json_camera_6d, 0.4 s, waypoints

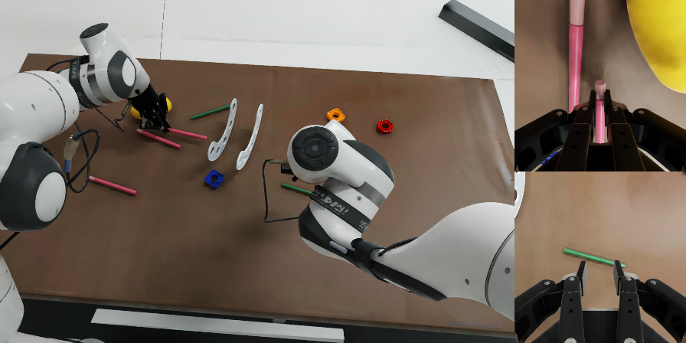R 130 -2 887, 12 9 99, 99 1 -12, 35. L -273 -131 1096, 26 54 80, 26 -84 47, 11. Camera 929, 1 -48 -87
{"right": {"position": [0.130, -0.002, 0.887], "rotation": [0.020, -0.996, 0.084, 0.993, 0.010, -0.122], "gripper": 0.035}, "left": {"position": [-0.273, -0.131, 1.096], "rotation": [-0.929, -0.088, 0.360, 0.264, -0.840, 0.474], "gripper": 0.011}}

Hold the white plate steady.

{"right": {"position": [0.059, -0.014, 0.896], "rotation": [0.073, -0.997, -0.015, 0.984, 0.074, -0.160], "gripper": 0.035}, "left": {"position": [-0.257, -0.130, 1.096], "rotation": [-0.936, -0.075, 0.345, 0.243, -0.847, 0.473], "gripper": 0.000}}
